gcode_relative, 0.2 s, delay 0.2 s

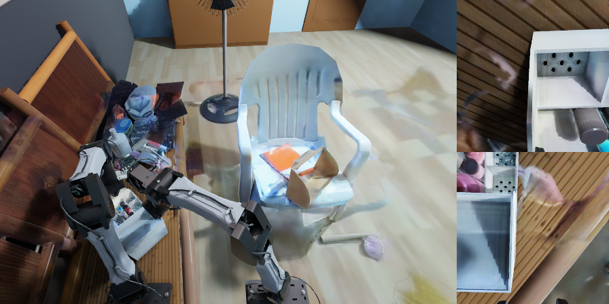R 240 165 533, 27 27 -92, 76 -65 3, 33. L 348 401 432, -12 10 -99, -70 -72 1, 3. Camera -109 -60 1222, 65 -1 -76, -2 -100 0

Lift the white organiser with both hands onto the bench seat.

T1 G91 G1 X-5.1 Y-8.6 Z2.6 A0.0 B0.0 C0.0 S33.9
T2 G91 G1 X0.3 Y-0.4 Z-0.1 A-0.1 B0.1 C-2.7 S0.0
